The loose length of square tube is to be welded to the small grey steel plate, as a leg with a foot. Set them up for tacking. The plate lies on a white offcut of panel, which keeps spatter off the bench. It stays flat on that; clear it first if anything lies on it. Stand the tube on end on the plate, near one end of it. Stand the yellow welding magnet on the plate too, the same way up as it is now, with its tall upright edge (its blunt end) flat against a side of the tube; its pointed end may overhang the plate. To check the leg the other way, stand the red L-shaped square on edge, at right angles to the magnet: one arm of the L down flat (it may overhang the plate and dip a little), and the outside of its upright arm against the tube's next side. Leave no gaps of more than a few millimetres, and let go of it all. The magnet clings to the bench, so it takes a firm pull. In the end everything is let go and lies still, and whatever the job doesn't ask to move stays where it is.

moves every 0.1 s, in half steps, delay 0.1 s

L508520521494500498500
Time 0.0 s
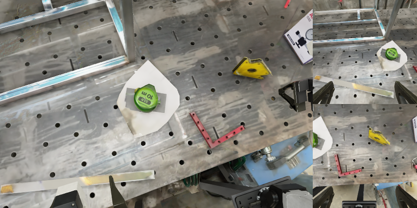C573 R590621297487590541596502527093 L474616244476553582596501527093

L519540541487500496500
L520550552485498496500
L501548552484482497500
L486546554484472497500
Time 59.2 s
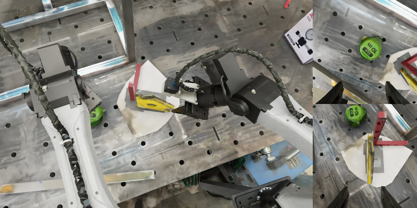C573 R522657297439578509515501599050 L459652289485598512570502572066

R546502455 L489528447504466493500
R530500469 L490532443503462490500
R513500485 L490536443505460491500
R505506491 L490532447503464490500
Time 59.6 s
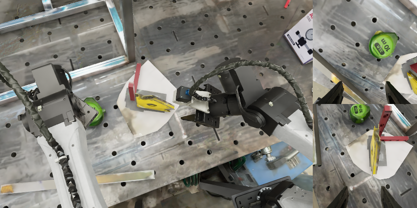C573 R528655292437577510515499599050 L457658279486599508556501583066

R505508491 L490534441503462490500
R505510491 L490536441503460490500
R507508492 L493534444503464490500
R504506493 L492536441501462490500
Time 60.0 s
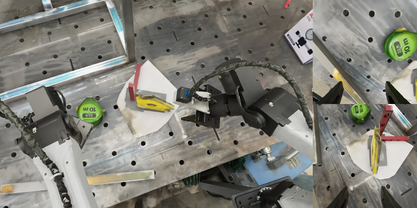C573 R529655291438578509515500599050 L455664269489599505539500592066

L492538441503462490500
L495536444501464490500
L495538440501464490500
L495536444500466492500
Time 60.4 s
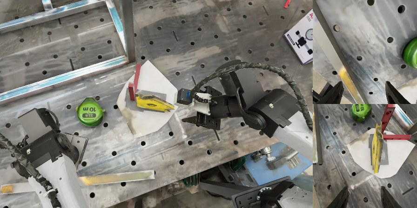C573 R529656290438578509515500599050 L453670259493600502522500597066

L497536445500466492500
L501524463502476492500
L500518471502478494500
L500516473502482494500
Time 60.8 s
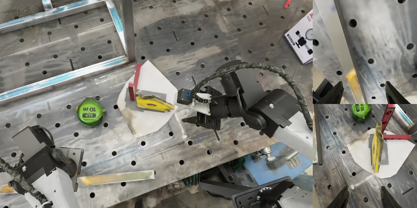C573 R529656290438578509515500599050 L452675252496600500509500600066

L503518470500482494500
L502518471500484494500
L505514476500486494500
L504512478502486494500
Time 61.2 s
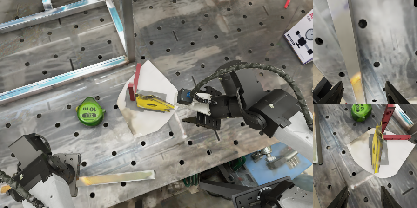C573 R529656290438578509515500599050 L451678248497600500501500600066

L506510479502486494500
L506512479499488496500
L506510479499488496500
L507508483499492496500
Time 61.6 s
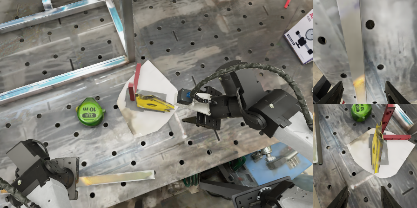C573 R529656290438578509515500599050 L451679246498600500496500600066

L506506487501492496500
L507504492501494496500
L509502492
L509502492
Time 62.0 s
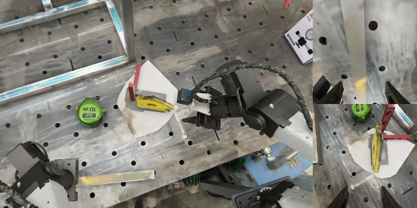C573 R529656290438578509515500599050 L450680245499600500494500600066

L509502490
L509502492
L506502493
L505500497
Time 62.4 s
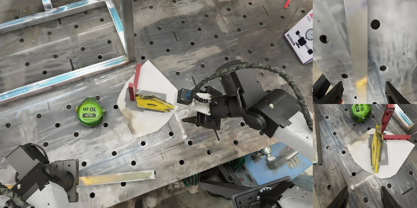C573 R529656290438578509515500599050 L451680244499600500493499600066

L503500497
L503500497
L503500497
hold
hold
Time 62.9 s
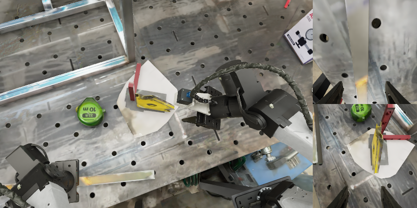C573 R529656290438578509515500599050 L451680244500600500492500600066

hold
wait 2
L502520494
L501536490
L499544489
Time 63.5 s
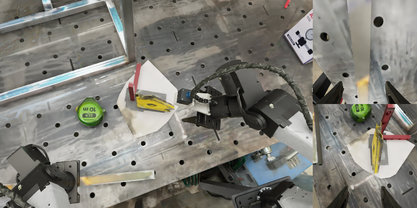C573 R529656290438578509515500599050 L452681243501600499492501600066

L492532500
L487528509504502507500
L488526513504504507500
L489528509503504505500
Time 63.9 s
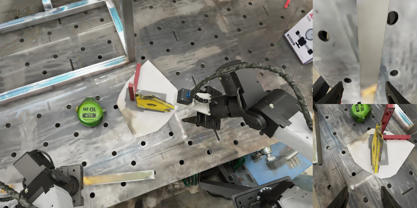C573 R529656290438578509515500599050 L453686241501600499491501600066

L491526510
L491528510
L491530508
L493530508
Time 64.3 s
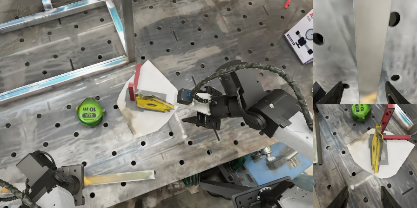C573 R529656290438578509515500599050 L453689241500600500491500600066

L493524508
L493518508
L494512507
L494510507
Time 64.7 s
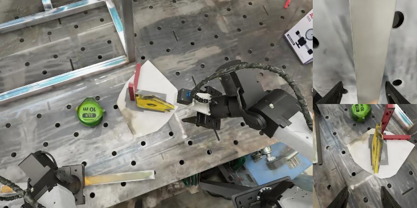C573 R529656290438578509515500599050 L453691241500600501491499600066

L496512505
L497512503
L497508503
L498504501
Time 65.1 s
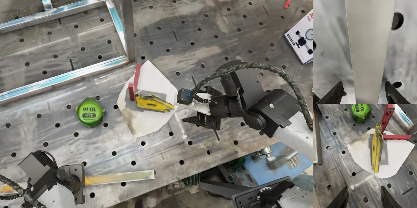C573 R529656290438578509515500599050 L452692242500600501491499600066

hold
hold
hold
hold
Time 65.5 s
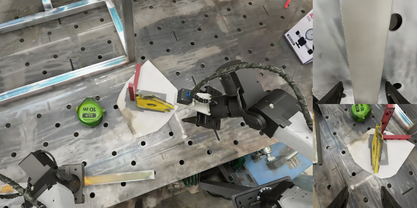C573 R529656290438578509515500599050 L452692242500600501492499600066

L500500500498500501460
L498500499498500501460
L500500500498498501460
L501500498498498501473
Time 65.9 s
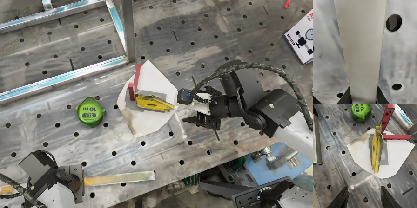C573 R529656290438578509515500599050 L452693242499600501492499600028

L501500498498500501473
L501500498498500501473
L501470498
L501442498
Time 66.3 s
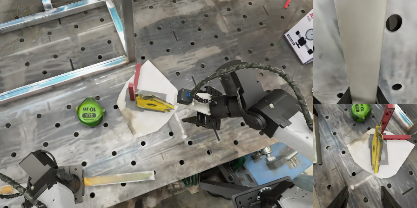C573 R529656290438578509515500599050 L452692242499600500492500600028

L502398509507504504490
L501360525518510509490
L506346543531520515490
L518352551535528516490
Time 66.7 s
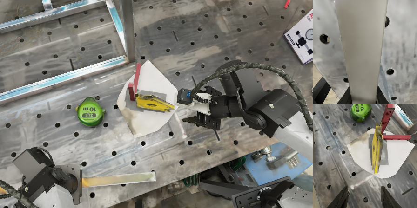C573 R529656290438578509515500599050 L452681243496600501494499600028

L530372553537534515490
L534384554538536513490
L529384558542538514490
L523378565547538518490
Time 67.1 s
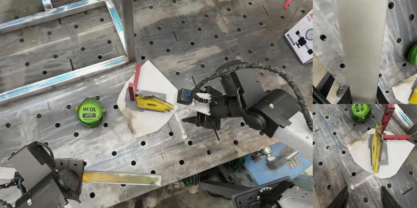C573 R529656290438578509515500599050 L456664249489598514510487599028

L519376572550538521490
L520376573552540523490
L522382573551540525490
L522384573553540526490
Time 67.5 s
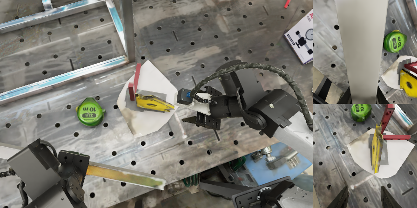C573 R529656290438578509515500599050 L458653255486595529525475593028

L519386576556540531490
L514384579559540534490
L513382583562542537490
L513380585562542537490
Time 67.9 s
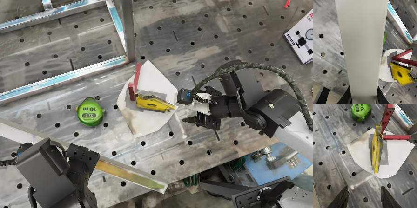C573 R529656290438578509515500599050 L463643261484588545545466582028

L515382584562542537490
L518384582562544537490
L518382580564544537490
L520378581566544538490
